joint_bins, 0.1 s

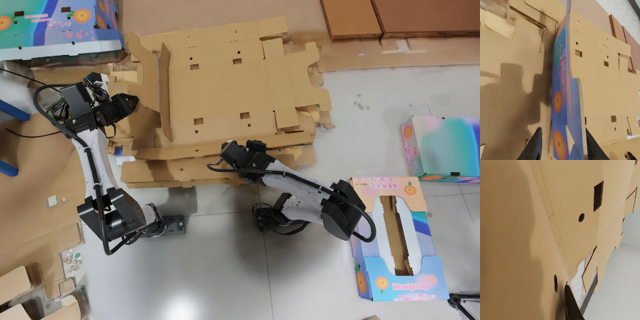R joints 49 62 37 -43 51 -34, 237 -155 145, 75 -32 -58, 58 -13 81, 10. L joints 21 77 71 -42 39 -11, 362 255 266, 71 -40 -58, 2 -81 58, 35. Camera -151 -29 1017, 36 -6 -93, -8 -100 3

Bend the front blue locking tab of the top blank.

128 129 128 127 128 129 0 124 102 98 154 117 112 101
